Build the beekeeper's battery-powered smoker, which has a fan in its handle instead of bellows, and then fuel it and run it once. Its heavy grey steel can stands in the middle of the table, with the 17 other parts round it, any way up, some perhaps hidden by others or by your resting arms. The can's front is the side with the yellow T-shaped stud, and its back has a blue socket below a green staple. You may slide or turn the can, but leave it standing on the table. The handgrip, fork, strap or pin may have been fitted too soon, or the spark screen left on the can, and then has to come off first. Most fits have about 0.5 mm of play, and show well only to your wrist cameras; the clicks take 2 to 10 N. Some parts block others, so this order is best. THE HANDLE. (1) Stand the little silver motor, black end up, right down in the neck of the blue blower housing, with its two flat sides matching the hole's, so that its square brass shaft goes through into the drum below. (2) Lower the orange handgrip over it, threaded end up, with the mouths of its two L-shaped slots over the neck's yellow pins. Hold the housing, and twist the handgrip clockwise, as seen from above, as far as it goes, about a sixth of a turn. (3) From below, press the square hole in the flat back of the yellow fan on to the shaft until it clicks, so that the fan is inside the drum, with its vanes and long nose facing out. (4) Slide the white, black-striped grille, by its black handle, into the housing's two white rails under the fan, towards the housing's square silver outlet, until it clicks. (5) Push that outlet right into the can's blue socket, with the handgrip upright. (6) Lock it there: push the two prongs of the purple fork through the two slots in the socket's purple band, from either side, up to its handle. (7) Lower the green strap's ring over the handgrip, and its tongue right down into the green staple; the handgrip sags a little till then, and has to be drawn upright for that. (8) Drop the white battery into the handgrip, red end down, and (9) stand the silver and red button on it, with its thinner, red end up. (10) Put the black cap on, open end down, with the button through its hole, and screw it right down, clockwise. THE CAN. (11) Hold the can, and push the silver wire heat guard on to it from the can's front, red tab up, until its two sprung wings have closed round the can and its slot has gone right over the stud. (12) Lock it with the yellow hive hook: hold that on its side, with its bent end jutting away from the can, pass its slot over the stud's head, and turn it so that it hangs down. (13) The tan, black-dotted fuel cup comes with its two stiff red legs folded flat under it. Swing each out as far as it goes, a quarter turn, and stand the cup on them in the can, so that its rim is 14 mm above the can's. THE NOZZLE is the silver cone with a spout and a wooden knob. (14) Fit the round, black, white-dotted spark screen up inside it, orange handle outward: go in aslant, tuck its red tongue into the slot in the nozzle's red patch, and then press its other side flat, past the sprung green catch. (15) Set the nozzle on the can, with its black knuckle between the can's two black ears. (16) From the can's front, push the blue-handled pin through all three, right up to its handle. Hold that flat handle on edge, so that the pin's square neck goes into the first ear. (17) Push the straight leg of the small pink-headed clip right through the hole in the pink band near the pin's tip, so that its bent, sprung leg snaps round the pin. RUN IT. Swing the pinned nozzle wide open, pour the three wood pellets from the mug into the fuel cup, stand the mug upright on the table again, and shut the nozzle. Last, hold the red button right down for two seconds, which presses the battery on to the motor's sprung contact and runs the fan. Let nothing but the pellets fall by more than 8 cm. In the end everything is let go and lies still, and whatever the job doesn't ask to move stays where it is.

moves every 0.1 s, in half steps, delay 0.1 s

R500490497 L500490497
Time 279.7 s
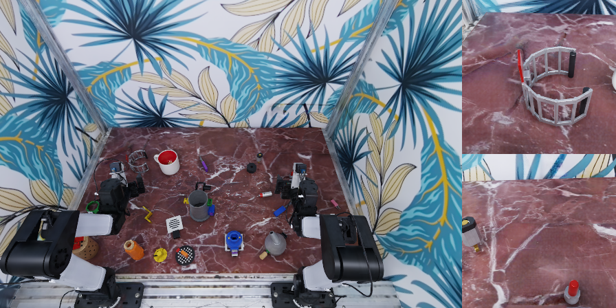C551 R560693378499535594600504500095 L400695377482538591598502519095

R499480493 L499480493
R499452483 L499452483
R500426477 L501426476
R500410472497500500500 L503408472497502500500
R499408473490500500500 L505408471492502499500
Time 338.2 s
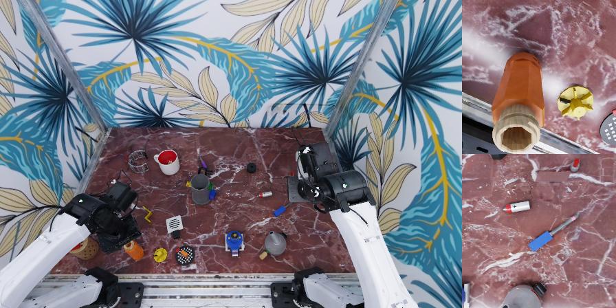C551 R551651338501588548600499500039 L423688310505600502582494557055

L484504493493498508500
L484502493493498508500
L484502493493498508500
L484502493493500508500
L484502493493500508500
L484502493493500508500
L484502493493500508500
L484502493493500508500
L485502491493500508500
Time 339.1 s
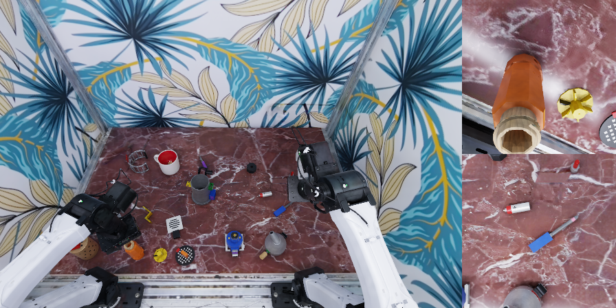C551 R551651339501588548600499500039 L423688310505600502581495558055

L491502492495502507500
L494500492
L496500495
L496500495
L496500495
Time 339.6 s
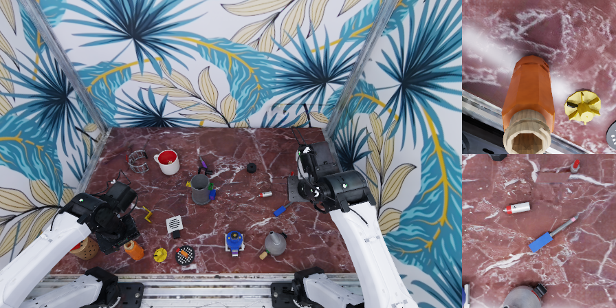C551 R551651339501588548600499500039 L421689310503600501581498558055

L496500495
L496500495
L496500495
L498500494
L498500494
L497500497
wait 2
L497508497
L497518497
L497526497
L498528501
L499528506
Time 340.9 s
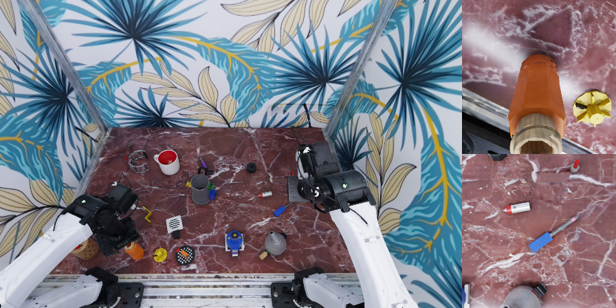C551 R551651339501588548600499500039 L421691308501600498582500558055

L500528510
L502528509
L503526510
L503528510
L503528510
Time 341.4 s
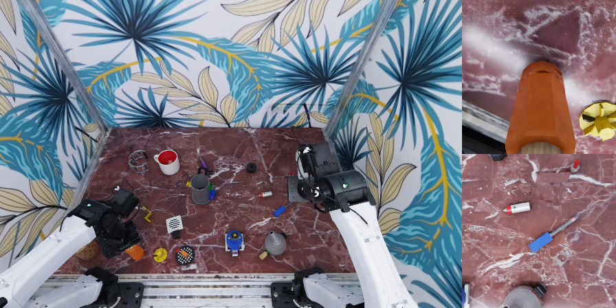C551 R551651339501588548600499500039 L420697308501600498582501558055

L503528510
L503528510
L503520510
L502518509
L502518509
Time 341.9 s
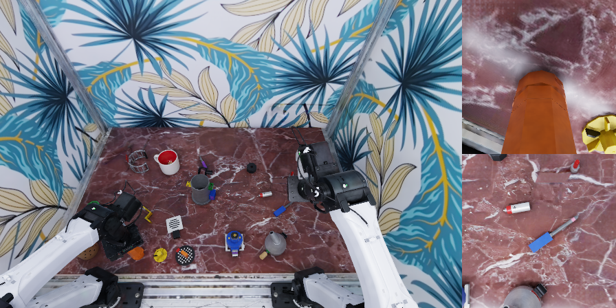C551 R551651339501588548600499500039 L420702308501600498582500558055

L501520507
L501520507
L502518509
L502520509
L501514507
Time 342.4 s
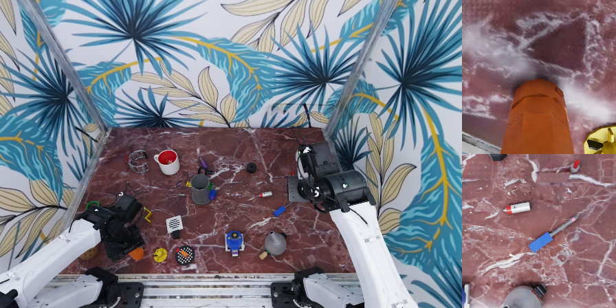C551 R551651339501588548600499500039 L420705309501600499582500558055

L502508506
L502504506
L501504504
L501502504
L500502503
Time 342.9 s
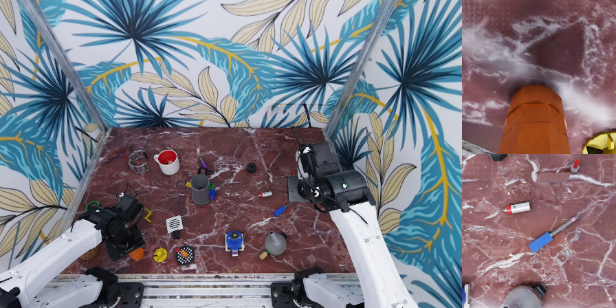C551 R551651339501588548600499500039 L420707309502600499582499558055

hold
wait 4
L501508502
L501514502
L501512502
L501506502
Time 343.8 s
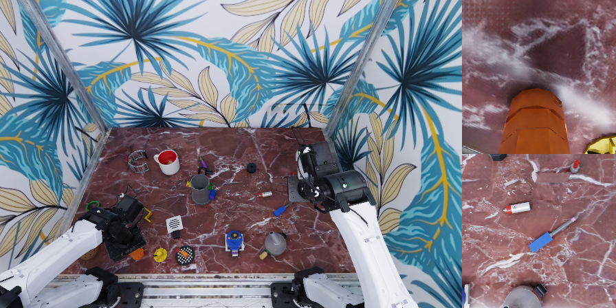C551 R551651339501588548600499500039 L420708309502600499582499558055

hold
hold
hold
hold
L500500500500500500469
L500500500500500500469
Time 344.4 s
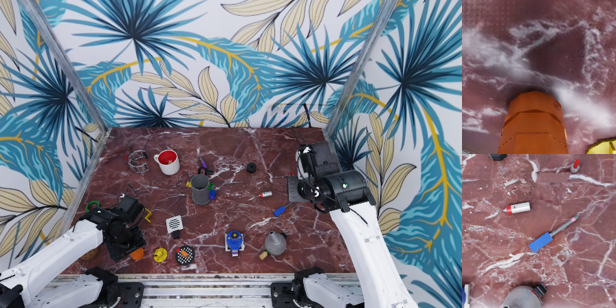C551 R551651339501588548600499500039 L420708310502600500582499558048

L500500500500500500483
L500500500500500500487
L500500500500500500487
L500500500500500500487
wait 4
L500492500
L502482499
L507462499
L514442501
L544428510502502499490
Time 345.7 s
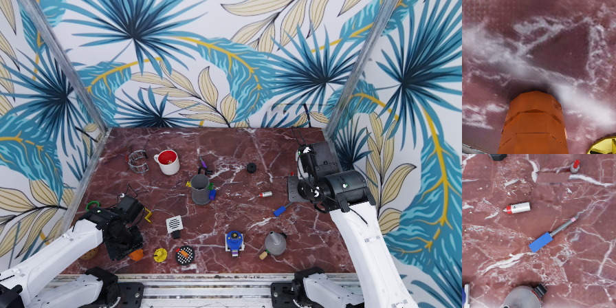C551 R551651339501588548600499500039 L420707309501600499582500558038

L571428512502504499490
L606440510499504498490
L627452513497500500490
L643458518499498498490
L651458522500496497490
